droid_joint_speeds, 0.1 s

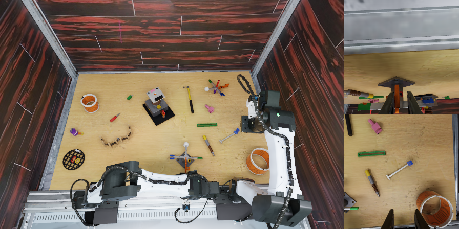R joints -10 66 72 -74 -3 -5, 239 -340 228, 37 -3 -93, -7 -100 0, 26. L joints -90 122 89 -59 -29 92, 81 -85 48, 48 3 -88, 3 100 5, 20. Camera -108 -8 936, 50 -3 -86, -3 -100 1

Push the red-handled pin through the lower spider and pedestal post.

[0.00, 0.00, 0.00, 0.00, 0.00, 0.00, 0.72, 0.01, 0.01, 0.01, -0.01, 0.00, -0.02, 0.78]
